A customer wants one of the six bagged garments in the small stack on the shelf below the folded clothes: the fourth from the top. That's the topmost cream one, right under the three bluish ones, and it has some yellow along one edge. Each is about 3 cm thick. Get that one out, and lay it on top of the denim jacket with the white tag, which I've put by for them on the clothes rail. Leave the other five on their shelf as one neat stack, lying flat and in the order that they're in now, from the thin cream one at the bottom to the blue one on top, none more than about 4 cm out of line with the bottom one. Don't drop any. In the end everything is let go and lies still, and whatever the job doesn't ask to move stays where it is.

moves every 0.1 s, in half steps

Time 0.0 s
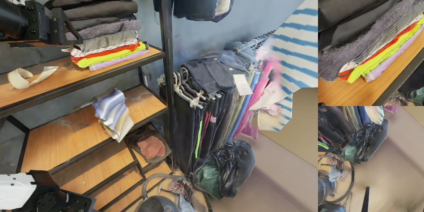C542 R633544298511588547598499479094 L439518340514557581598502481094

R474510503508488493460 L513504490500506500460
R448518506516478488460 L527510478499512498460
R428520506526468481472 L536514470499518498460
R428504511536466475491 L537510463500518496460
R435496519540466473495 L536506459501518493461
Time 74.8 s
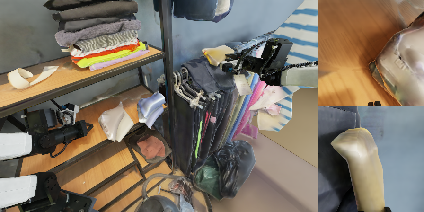C542 R577567407451504587500400504019 L410609346520560578595470498002

R504514507507498501490
R504514507507498501490
R504512507505498502490
R504510507505498502490
R503508505505498502490
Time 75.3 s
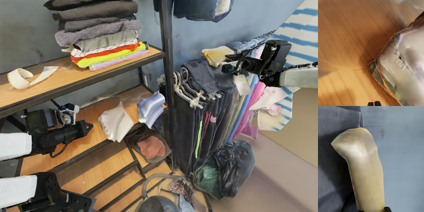C542 R577568407451503587500400504019 L410609346520560578595470498002

R503506505505498502490
R505506504505498502490
R505504504
R505500504
hold
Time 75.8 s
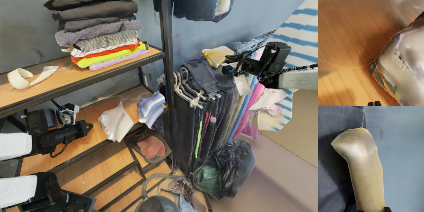C542 R577569408450501586500400501019 L410609346520560578595470498002

hold
hold
hold
hold
R500498500500500500528 L503500505
R500500500500500500528 L508500509
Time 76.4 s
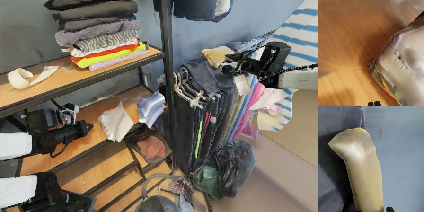C542 R578568408450500586500400500034 L411609346521559578595470497002

R499502498500500500522 L511500515
R499508498 L510502517
R511516478 L508504518
R524522457 L506500519498494501500
R529516429 L505496520499492503500
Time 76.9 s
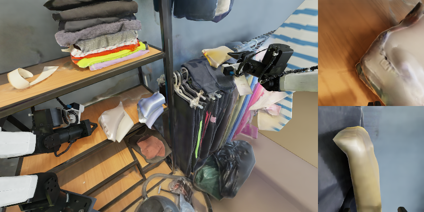C542 R580569405450497587500400497045 L415609347523560577595469495002

R529510413491498500500 L500494521501492502500
R520498409491496500500 L500494521501492502500
R493476410496492500500 L498494522501492502500
R470452411502492499500 L500492521501494502500
R455428413507492501500 L500492521501494502500
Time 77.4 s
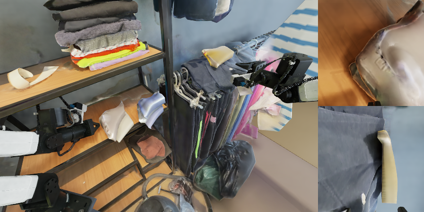C542 R583575389449506586500400507045 L418610347523561576595469496002

R462420432512494500500 L498490522501494502500
R450422432513492499500 L498490522
R447434427509492500500 L499490523504494502500
R443446415506494499500 L501490522504496502500
R453450433507496501500 L498490522
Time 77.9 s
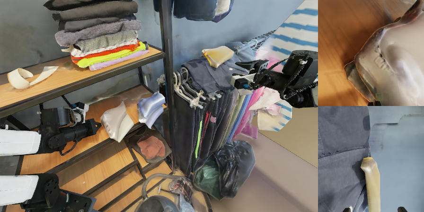C542 R574568377444504583500400505045 L419610348522561576595470496002

R449450435509496500500 L497488520
R449458435507498501500 L497488520503494501500
R442464425 L500488521
R455462441507500501500 L498488522
R452462444507502501500 L496488521
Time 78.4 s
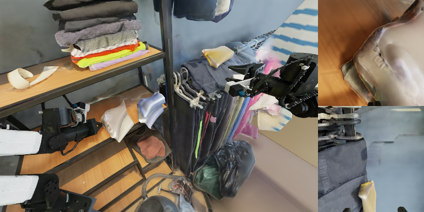C542 R562565365439503579500400504045 L420610348523561576595469497002

R453470446507502501500 L493488520
R446480436505502502500 L493488520
R453476446507502501500 L493488520
R453476446507502501500 L493490520
R454474448508504502500 L494490517
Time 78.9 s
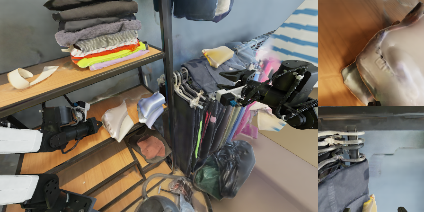C542 R551566357436504577499400504045 L420609349522560577595469497002

R445478439508504502500 L495494512
R454476448508504502500 L497496506
R456484451508504502500 L492498498
R461490455508504502500 L487498493
R452498451506504503500 L480498488
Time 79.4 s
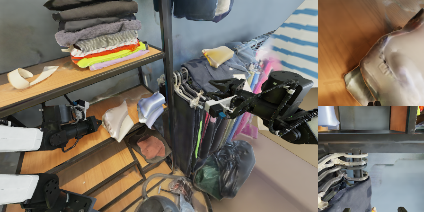C542 R539569348434503575499400503045 L419609350520560578595470499002

R459496456506502503500 L484498488
R460514463505502502500 L486496480
R464534470503504501500 L489500472498508501500
R458556471502502499500 L485502465496508500500
R465558474 L494510464493510499500
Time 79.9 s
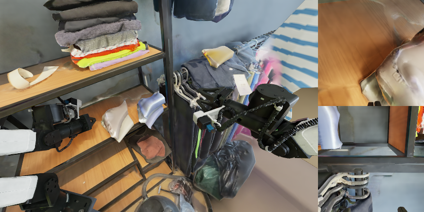C542 R528573341430501572500400501045 L413604351516556582596470501002

R467560478499502498500 L501514458492510498500
R471558482503502501500 L506514453492510498500
R464568481503500501500 L503510448492508498500
R470556483 L505518451492510498500
R469546485504500502500 L506524450489508497500
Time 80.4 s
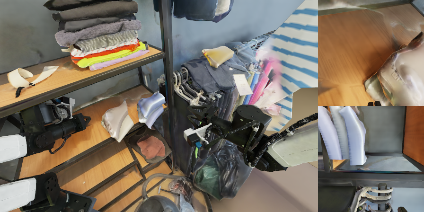C542 R520588338428505569497400504045 L410599348515552584596471501002

R466536492507500505500 L510530448486508496500
R456548495507500505500 L509524447488508495500
R465536495506500503500 L510524453491508496500
R465534508506500503500 L510520460492508498500
R464530522507502505500 L510514465494508497500
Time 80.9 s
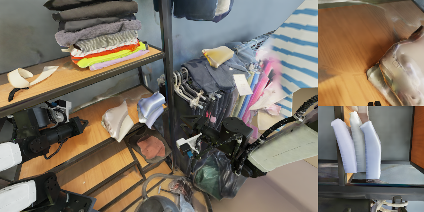C542 R513599338426503567498400502045 L410600343515554583595470502002

R458544535506500503500 L508510466496508498500
R470540519 L509508472498508497500
R471540526 L512506480499510498500
R468536537501498502500 L513506486500510500500
R461544552 L511506487500508500500
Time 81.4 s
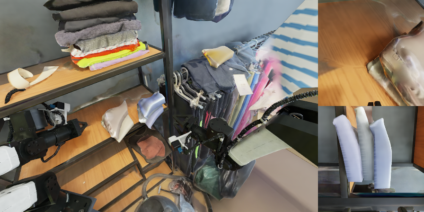C542 R506606347425498567501400498045 L410600341516555582595469502002

R472548536 L509506488500508500500
R473550529493496492500 L509506488500508500500
R473546529491496492500 L508506491500506500500
R470544533492498493500 L507506492
R476548527491498492500 L506508494
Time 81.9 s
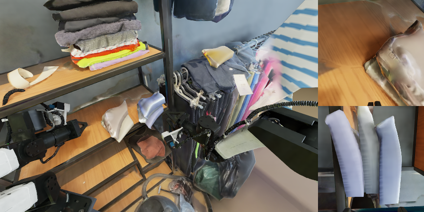C542 R499608354425494565504400495045 L410599340518553583595469499002

R482554522488500491500 L503510494
R488550511487500489500 L502512495
R490542510488500491500 L502512495
R489536509490500490500 L502512495
R487536510491500492500 L500510496
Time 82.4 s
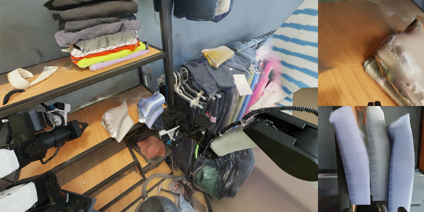C542 R497611358424495565503400496045 L411600340519553583595469499002

R486538508491500492500 L501508497
R486540508491500492500 L499504498
R487540505490500490500
R491538500490500490500
R494536497491500492500
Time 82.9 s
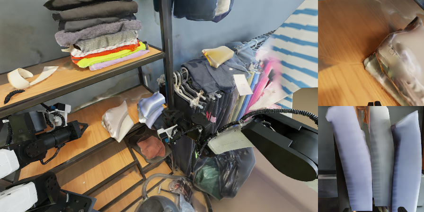C542 R495611360424496565503400497045 L411600339519554582595469499002

R495534496491500492500
R495534496491500492500
R495532496492500493500
R495530496492500493500
R497528495494500494500
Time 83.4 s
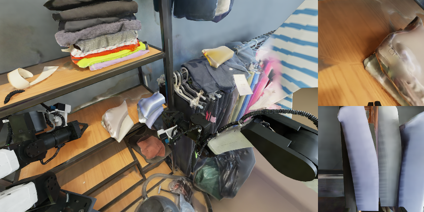C542 R495614360424498565501400499045 L411600339519554582595469499002

R498520497495500496500
R499510498
R499504498
hold
R498498497
hold
R499498498
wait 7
R492496493
R485496486
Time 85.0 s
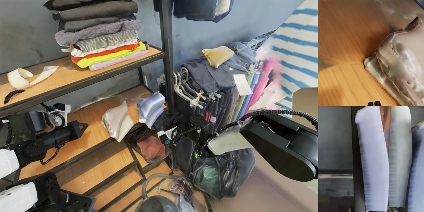C542 R494616359424501565500400501045 L411600339519554582595469499002

R478494481
R475494480
R477494492
R482494505500506500500
R490494515500508500500
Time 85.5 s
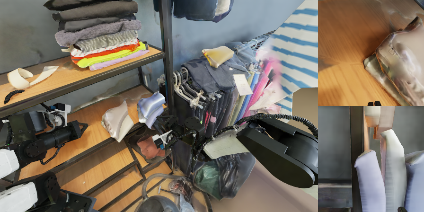C542 R488615355422500562500400500045 L411600339519554582595469499002

R496498521499508498500
R497506523498508497500
R496512521498508497500
R494512522496508498500
R493512520495506496500
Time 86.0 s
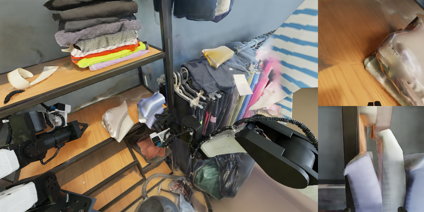C542 R486614357422499563501400499045 L411600339519554582595469499002

R495510516495506496500
R501508513498506497500
R504508511498506497500
R504508511498506497500
R503506510498506497500
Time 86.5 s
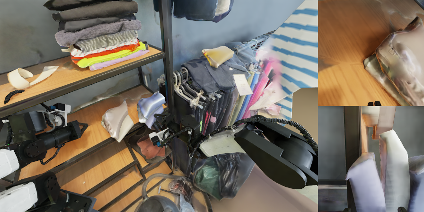C542 R485615358423500563500400500045 L411600339519554582595469499002

R504504511499506498500
R505504509
R503504505
R502504503
hold
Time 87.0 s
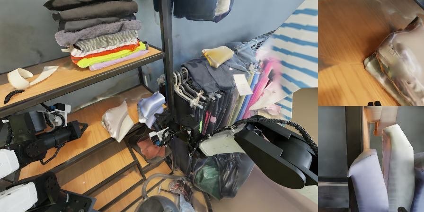C542 R485616359424501565499400500045 L411600339519554582595469499002

hold
hold
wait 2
R500498500500500500460
R500498500500500500460
R500498500500500500476
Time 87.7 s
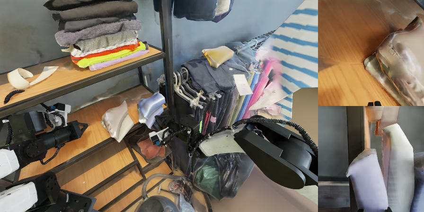C542 R485616359424501565499400501019 L411600339519554582595469499002

R502498499500500500482
R500498500500500500482
R502498499500500500482
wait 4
R502488499
R502480499
R502470499
R502462499
R502462499
R500462500
R500464500
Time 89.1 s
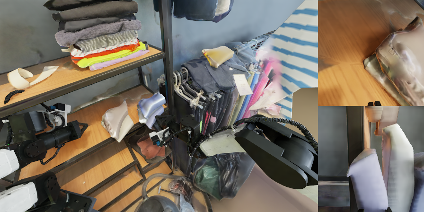C542 R486616359424502565499400501019 L411600339519554582595469499002

R498464501
R498464501
R498466504
R498468504
R498470504505500504490
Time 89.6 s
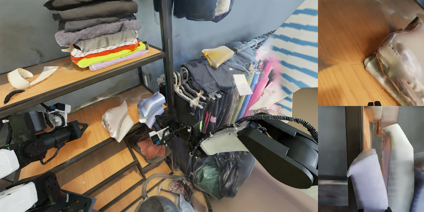C542 R486615359424505565497400503019 L411600339519554582595469499002

R498470501506500506490
R499472503506500506490
R499472503506500506490
R498474501506500506490
R498474501506500506490
R499474503506500506490
R499476503506500506490
R497476502506500506490
R498476501506500506490
R498478501506500506490
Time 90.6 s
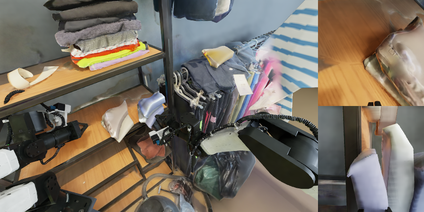C542 R486614359424505565497400503019 L411600339519554582595469499002

R498480501505500504490
R498482501505500504490
R498488501
R498492501
R498496501
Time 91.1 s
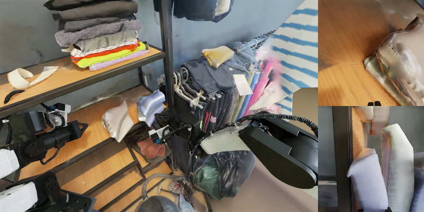C542 R486612359424502565498400501019 L411600339519554582595469499002

hold
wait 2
R500480500
R500462500
R502434499500498500490
R503418498
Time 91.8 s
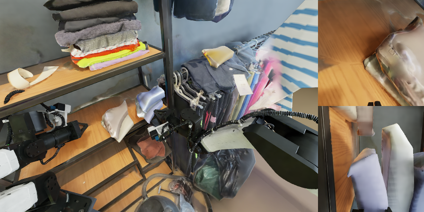C542 R485603359424498565501400498019 L411600339519554582595469499002

R500422496495496496490
R495438491491494492490
R470482480487490489490
R447520468482486485490
R421554457481484483490
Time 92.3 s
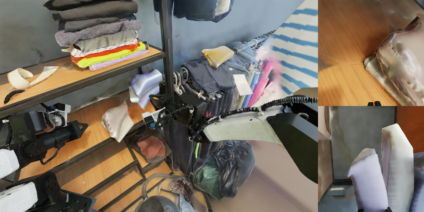C542 R482582358423492564506400494019 L411600339519554582595469499002

R406564452483482482490
R403566454485482486490
R409586462484484484490
R416620469481486479490
R445646485476492474490
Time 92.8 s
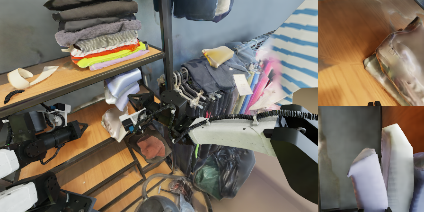C542 R464573348417487554510401491019 L411600339519554582595469499002

R470648496478496473490
R463638491479494475490
R445622485483492478490
R428614479485490481490
R424618467484488479490
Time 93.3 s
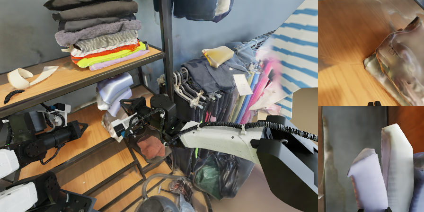C542 R455576345415488551509401493019 L411600339519554582595469499002

R427630465483488478490
R454638480481492474490
R472650495481496474490
R490646506481498474490
R492646509483500478490
